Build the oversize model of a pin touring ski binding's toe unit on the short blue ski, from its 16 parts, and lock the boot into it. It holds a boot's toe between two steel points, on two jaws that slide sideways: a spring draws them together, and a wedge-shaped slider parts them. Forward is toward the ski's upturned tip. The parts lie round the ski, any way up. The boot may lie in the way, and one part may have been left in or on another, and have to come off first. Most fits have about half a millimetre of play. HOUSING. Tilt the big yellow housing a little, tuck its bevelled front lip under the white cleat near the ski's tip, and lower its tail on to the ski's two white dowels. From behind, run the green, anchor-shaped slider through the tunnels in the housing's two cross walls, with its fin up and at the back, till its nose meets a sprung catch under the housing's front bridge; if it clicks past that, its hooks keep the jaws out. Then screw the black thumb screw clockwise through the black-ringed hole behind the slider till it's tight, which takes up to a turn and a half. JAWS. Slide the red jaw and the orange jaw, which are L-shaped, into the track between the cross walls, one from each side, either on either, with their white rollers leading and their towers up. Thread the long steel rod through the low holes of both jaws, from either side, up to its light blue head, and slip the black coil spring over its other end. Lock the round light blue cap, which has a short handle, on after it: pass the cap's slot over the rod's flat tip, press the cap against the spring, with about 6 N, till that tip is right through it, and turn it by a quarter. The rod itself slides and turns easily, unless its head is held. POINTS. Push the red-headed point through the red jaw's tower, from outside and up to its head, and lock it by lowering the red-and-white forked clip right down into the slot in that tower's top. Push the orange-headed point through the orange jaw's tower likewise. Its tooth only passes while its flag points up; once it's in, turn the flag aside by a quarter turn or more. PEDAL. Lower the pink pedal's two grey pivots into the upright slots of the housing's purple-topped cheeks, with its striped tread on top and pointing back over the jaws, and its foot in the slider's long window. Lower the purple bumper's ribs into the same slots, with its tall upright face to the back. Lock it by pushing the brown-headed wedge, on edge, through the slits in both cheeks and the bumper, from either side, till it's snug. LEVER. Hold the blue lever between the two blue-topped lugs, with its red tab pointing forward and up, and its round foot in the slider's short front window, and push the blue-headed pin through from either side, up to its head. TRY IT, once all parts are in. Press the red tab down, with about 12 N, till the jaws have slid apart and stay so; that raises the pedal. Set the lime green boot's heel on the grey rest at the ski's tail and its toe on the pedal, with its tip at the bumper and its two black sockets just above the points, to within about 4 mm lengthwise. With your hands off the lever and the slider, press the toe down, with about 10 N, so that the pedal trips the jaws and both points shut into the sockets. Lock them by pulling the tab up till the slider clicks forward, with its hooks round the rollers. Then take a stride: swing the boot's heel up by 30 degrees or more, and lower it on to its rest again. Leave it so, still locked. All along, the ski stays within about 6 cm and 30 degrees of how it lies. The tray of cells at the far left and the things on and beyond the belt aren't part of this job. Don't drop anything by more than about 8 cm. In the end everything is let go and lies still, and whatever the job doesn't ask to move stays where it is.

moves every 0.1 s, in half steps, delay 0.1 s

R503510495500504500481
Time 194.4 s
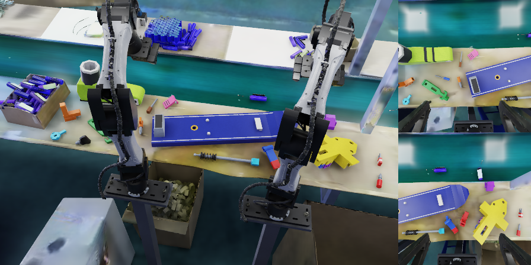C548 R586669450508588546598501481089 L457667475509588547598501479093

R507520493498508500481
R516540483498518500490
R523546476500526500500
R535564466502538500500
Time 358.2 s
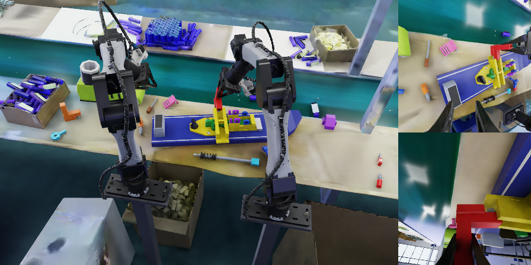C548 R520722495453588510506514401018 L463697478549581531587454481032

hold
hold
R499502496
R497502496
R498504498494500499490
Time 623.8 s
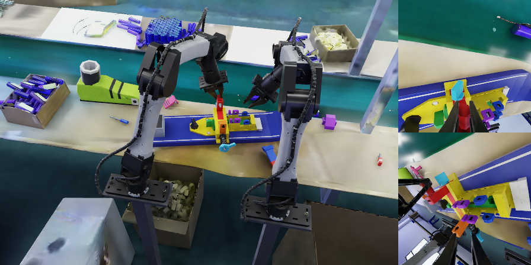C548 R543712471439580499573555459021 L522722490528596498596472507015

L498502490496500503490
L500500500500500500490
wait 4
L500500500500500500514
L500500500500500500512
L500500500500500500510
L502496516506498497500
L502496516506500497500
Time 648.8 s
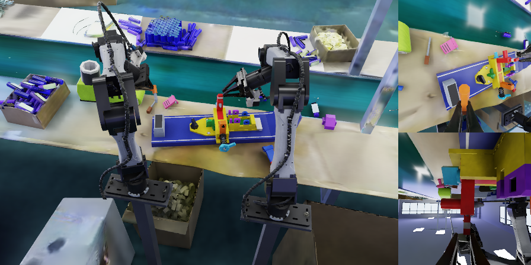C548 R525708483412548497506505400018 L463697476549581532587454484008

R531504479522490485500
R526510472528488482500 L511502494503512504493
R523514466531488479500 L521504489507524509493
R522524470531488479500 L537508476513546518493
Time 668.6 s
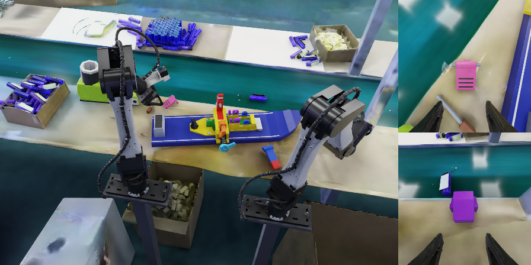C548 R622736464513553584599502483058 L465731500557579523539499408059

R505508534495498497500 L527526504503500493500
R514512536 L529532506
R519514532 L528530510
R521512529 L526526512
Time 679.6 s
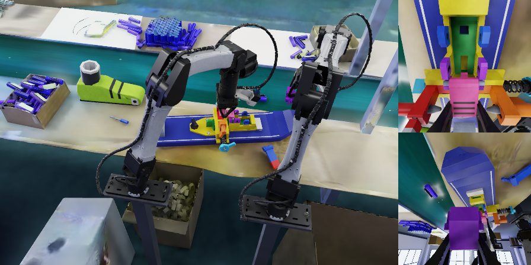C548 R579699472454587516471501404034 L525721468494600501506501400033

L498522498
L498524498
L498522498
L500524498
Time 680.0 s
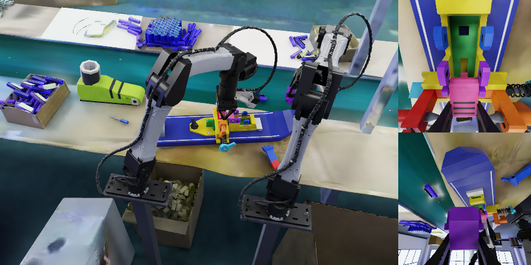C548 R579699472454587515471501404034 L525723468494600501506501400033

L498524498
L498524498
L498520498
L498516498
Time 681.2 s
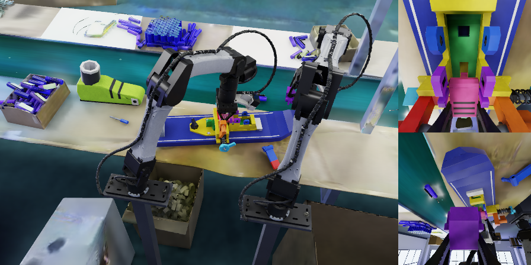C548 R579699472454587515471501404034 L525725468494600501506501400033

L498504498
L500504498
L500502498498500502514
L500500500500500500509
L500500500500500500508
hold
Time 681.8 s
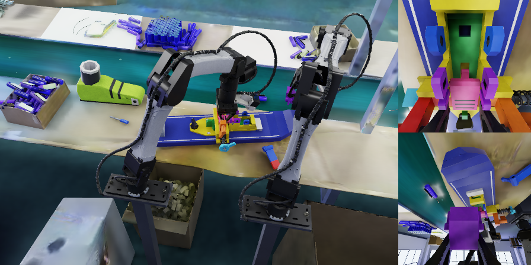C548 R579699472454587515471501404034 L525726469494600501506501400041

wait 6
L500484498
L500470498
L500456498
L500444498
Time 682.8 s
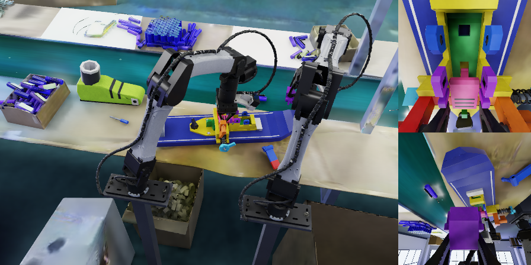C548 R579699472454587515471501404034 L524723468493600500506500400041

L500444500497492494500
L496450499493486491500
L490458498488480490500
L486464498488476488500
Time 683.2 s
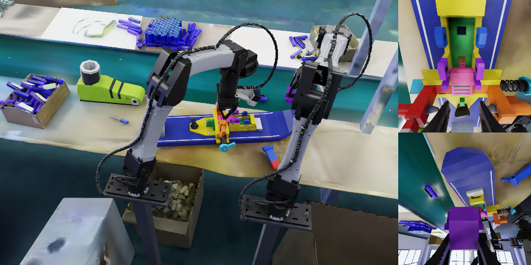C548 R579699472454587515471501404034 L524719467495600495510495401041

L482466499488472486500
L484466498487472484500
L481466495487470482500
L476466491485470482500
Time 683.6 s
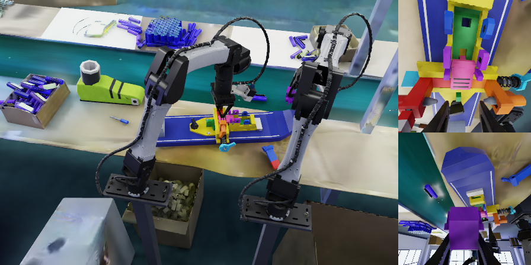C548 R579699472454587515471501404034 L521718467500599486523486404041

L476468489485470482500
L478470491487470480500
L478472489485468480500
L478470491487468480500
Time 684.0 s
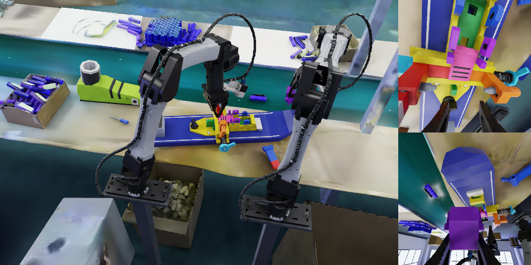C548 R579699472454587515471501404034 L515718466508597476537475410041

R484504498500496500490 L479470495487464478500
R469506497500492502490 L477470495484464476500
R439510495500486502490 L479472497484462474500
R418510492501482504490 L482472499486462474500
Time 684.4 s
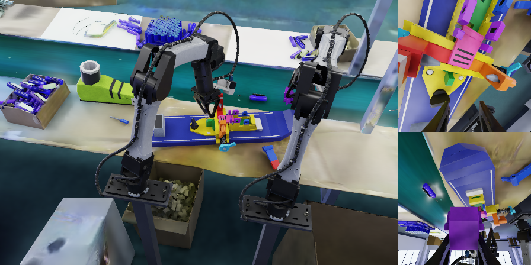C548 R575701472453587512474500403034 L510717464518593468549463421041

R391508490503478506490 L481474497486462474500
R375500489507476505490 L482472499486462474500
R367496490509474507490 L480470499484460474500
R363494492510476511490 L478472499482456472500
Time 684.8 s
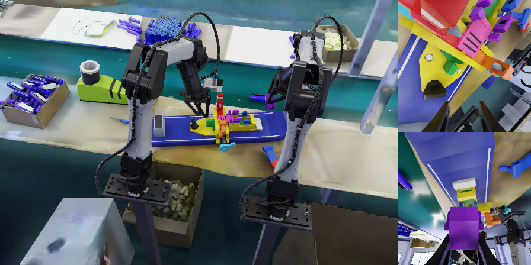C548 R556706470451587501490496401034 L505717463532587463560451437041

R378496496510480511490 L473472498479454471500
R390496494508482511490 L471472496477452471500
R411498497508486511490 L478470499484456472500
R425500497508490511490 L484470500486464476500
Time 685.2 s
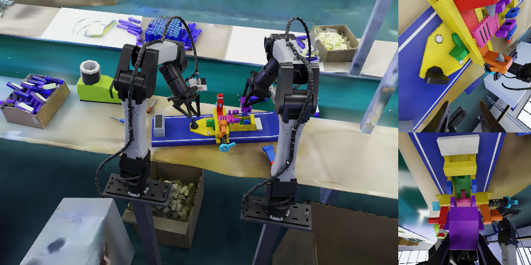C548 R537708469449586496504497400034 L498717462550577460567437462041

R453508499505494509490 L496472503495478481500
R474514500505498507490 L505474505502488486500
R488508502505502507490 L509476503505494491500
R492502499503502506490 L507478503505496493500
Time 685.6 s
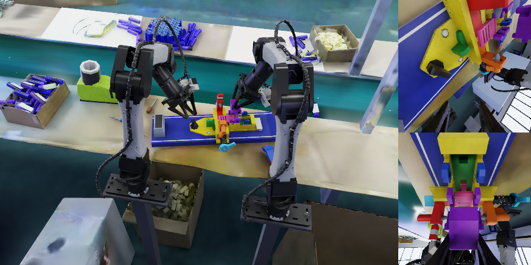C548 R532711469448585495507498400034 L497716462557572461567431470041

R492494499503502506490 L505478503507496493500
R492490499503500506490 L505480503507496493500
R491490497503500506490 L503482504505496495500
R491490497503500506490 L501490504
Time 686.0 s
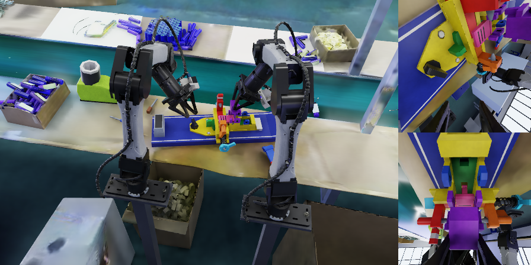C548 R532712469447585495506498400034 L497714462559572463565431470041

R493490497503500506490 L501498504
R495492497
R495490497
R498490498
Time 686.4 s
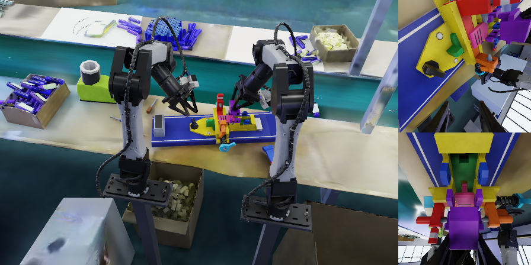C548 R531711469446584496506499400034 L498713462560571464565430470041

R500492498
hold
hold
hold
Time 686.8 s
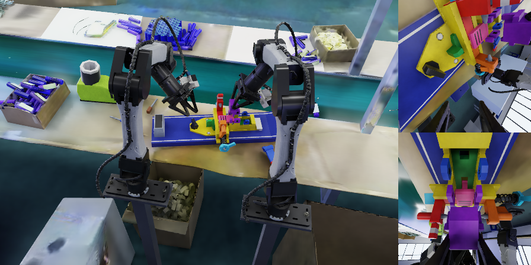C548 R531710469445584497506500400034 L498713462560572464565430470041

hold
R500508500
R502514500502502498490
R502514500
R502510502
R501504506
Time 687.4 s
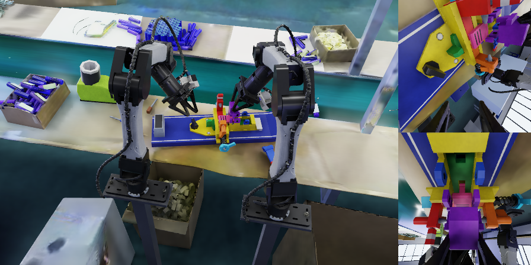C548 R531712468445584496506499400034 L498713462560572464565430470041

R501502506
hold
hold
hold
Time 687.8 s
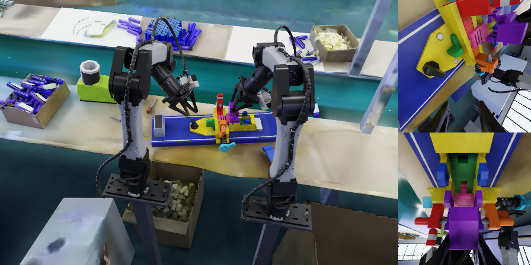C548 R531713469445584497505500400034 L498713462560572464565430470041

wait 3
R502502500
R504504499
R502506500
R502506502
R502506502
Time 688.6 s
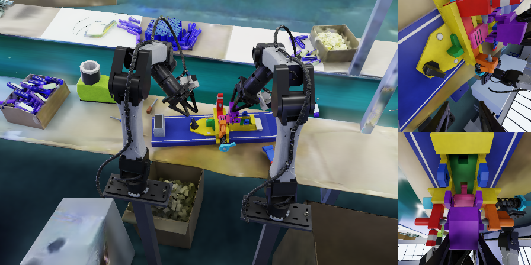C548 R531713469446584498505501400034 L498713462560572464565430470041

R502508502
R502510500
R502512500
R502516502
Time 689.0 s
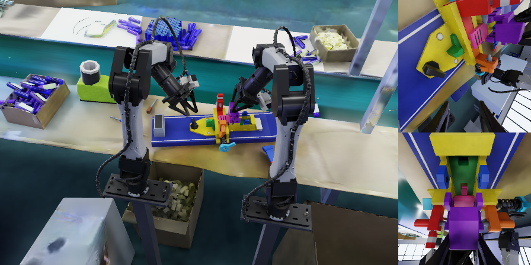C548 R531714468446584498505501400034 L498713462560572464565430470041

R502518502498500498490
R502518500
R502520500
R504526499
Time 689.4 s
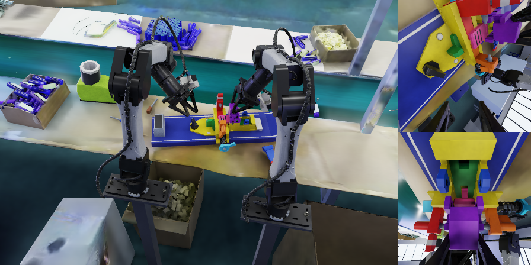C548 R531715469446584498505502400034 L498713462560572464565430470041

R504524499
R504524499
R504524499
R506526497493500497490
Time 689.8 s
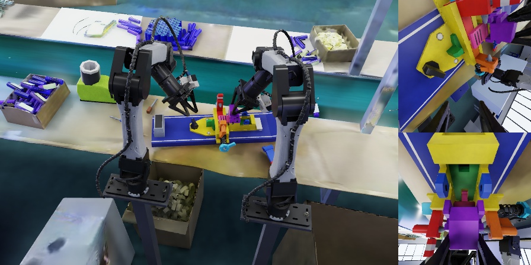C548 R531717469446584499505502400034 L498713462560572464565430470041

R508528497493500495490
R508526497493500495490
R508524497493500495490
R508522497493500495490
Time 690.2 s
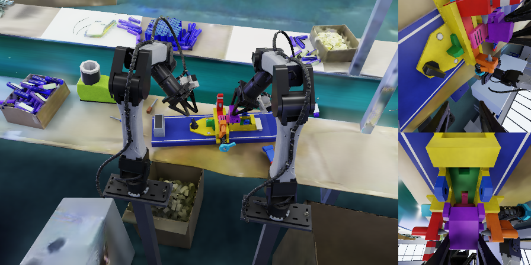C548 R531717469446584499505502400034 L498713462560572464565430470041

R508522497491500495490
R508522497491500495490
R508522497491500495490
R506520497493500497490
R505516495493500497490
R505516495493500497490
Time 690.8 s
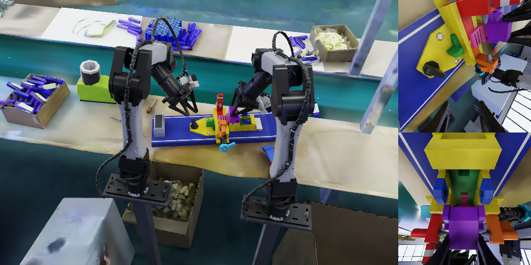C548 R531718469447585498505502400034 L498713462560572464565430470041

R504508497498500498490
R502500500500500500490
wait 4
R502502500500500500514
R502502500500500500513
R500502500500500500512
hold
hold
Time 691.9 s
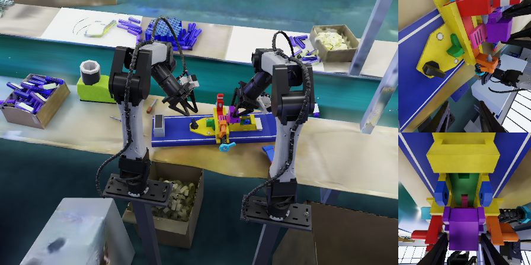C548 R532719469448585498505501400046 L498713462560572464565430470041

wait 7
R504488499 L483500511507498507500
R510478500 L469502521510496513500
R516468500 L441510539520494523500
R523458503 L421514554527490530500
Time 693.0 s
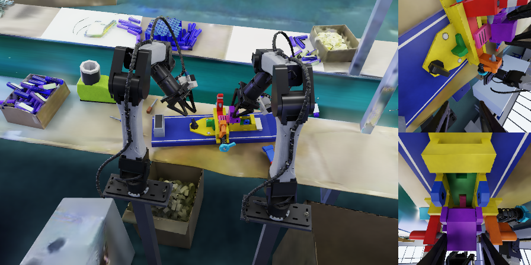C548 R533718468447585497505500400046 L494714464557575467569434469041

R535450501515488494500 L412520558532490536500
R545448493525476490500 L412520560534492537500
R572448479541460480500 L421514554534494535500
R599442471559446473500 L429508551533494531500
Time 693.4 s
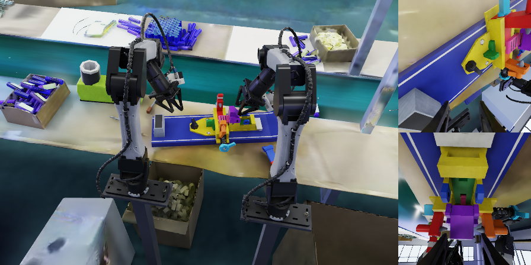C548 R538714468449586498513506401046 L481719472544587479581451467041

R627438460577432464500 L431504553535494529500
R644444450586420457500 L429504553533492529500
R648450449588412450500 L425508554533492531500
R643452458591408448500 L421510554533492533500
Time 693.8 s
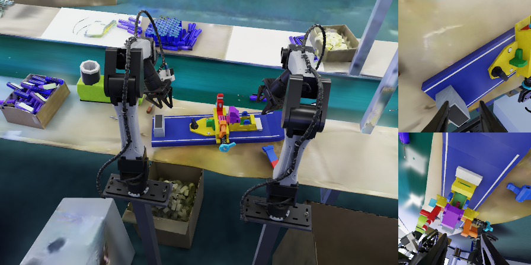C548 R560706460458589519542537417046 L471721480532594492588467465041

R625456469584412451500 L416514557536492537500
R607460474576416454500 L410518560538492539500
R577462484565426462500 L420522557536492537500
R557464489558434467500 L431524553536494535500
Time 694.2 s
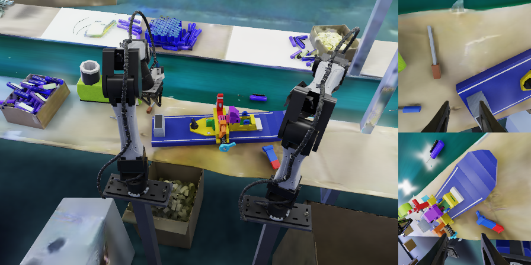C548 R580702453466587536572549451046 L459726486516599505593486467041

R538466494547448475500 L454522543528496526500
R526468496539458480500 L471518535523498519500
R510470500530470485500 L482504529520498511500
R501474504521480491500 L487500520515500506500
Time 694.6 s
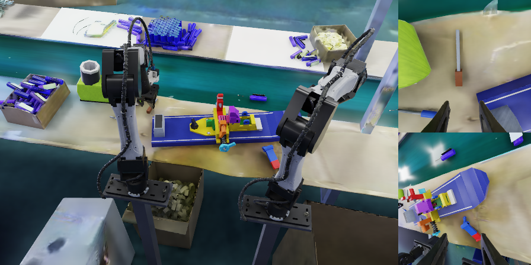C548 R587700452466583544584548474046 L455731490507599512595498467041

R495476505515486494500 L492496513511500504500
R495478505513492494500 L493494509509500503500
R497478505512494496500 L493494507507500503500
R497478505512496496500 L493494505507500503500
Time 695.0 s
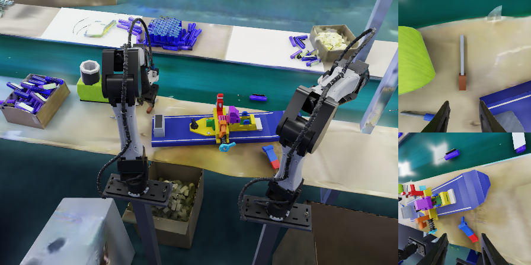C548 R586700452465582544585548480046 L454731491506599514595499467041

R497480505510498497500 L495494505507500503500
R499484504508500497500 L496494503
R501488504 L499492504
R502496502 L499492504
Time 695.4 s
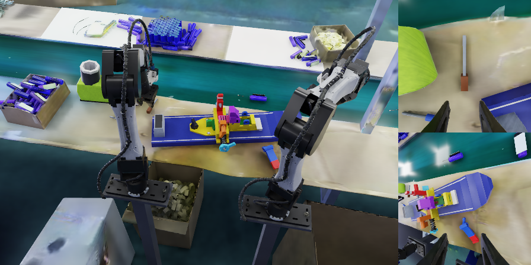C548 R585698452465581547586548482046 L454731491505599516595501468041

hold
hold
hold
L503510504502500498500
L507520507504500497500
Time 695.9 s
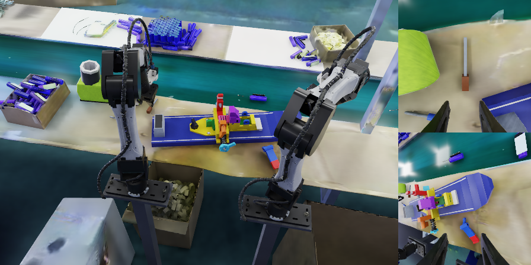C548 R585697452465581547586548483046 L454731492505598518595501467041

L507532509
L507540509
L508540513
L510546511
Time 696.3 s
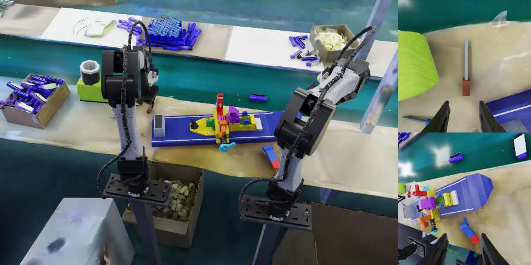C548 R586697452465581547586548482046 L453734493504598521595503467041

L509546507
L509542503
L509534503
L510530500
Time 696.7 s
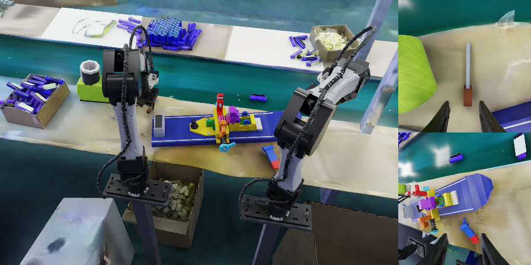C548 R586697452465581547586548482046 L453737494504598521595503467041

L510528498
L509526495493500497500
L509524495493500497500
L509524493493500497500
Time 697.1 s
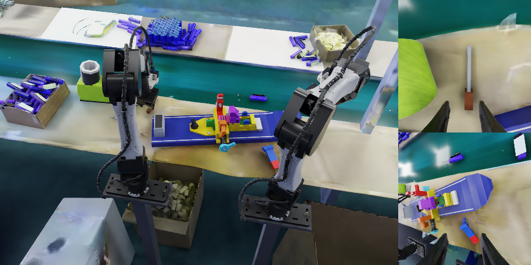C548 R586697452465581547586548482046 L453737495504597522595503468041

L509524493491500497500
L507520493493500497500
L506512497
L506502499
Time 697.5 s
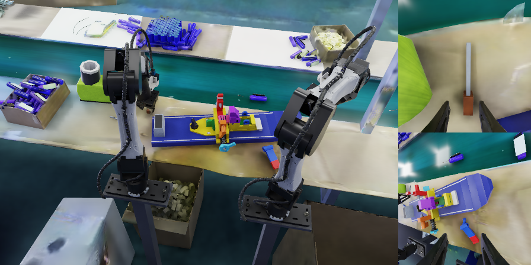C548 R586697452465581547586548482046 L454740494505598519595502467041

L504500501
hold
hold
L502500500500500500460
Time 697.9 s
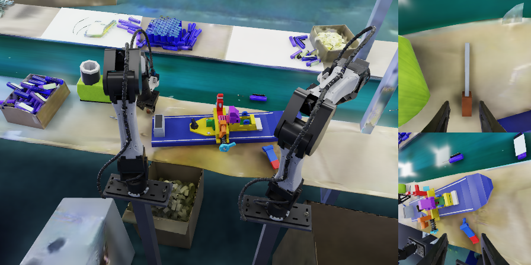C548 R586697452465581547586548482046 L454740494506598519595501468041

L502500500500500502460
L500500500500500502482
L498500500500500502490
L496500499500498502490
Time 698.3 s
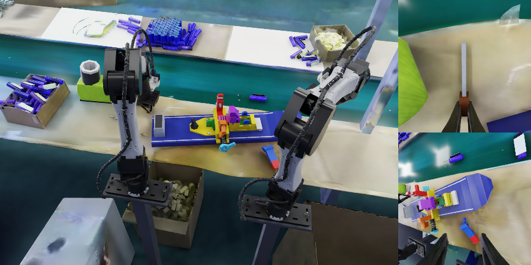C548 R586697452465581547586548482046 L455740494506598519595501468011

L496500499500498502490
L496500499
L496500499
L496498499
hold
L498486500
L498474500
L500456498
L500436500
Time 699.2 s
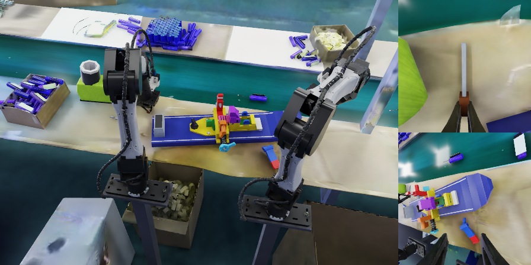C548 R586697452465581547586548482046 L454740493505598518595501468011

L510402498504496499490
L518378499506494499490
L536354484506490497490
L549346466504486497490
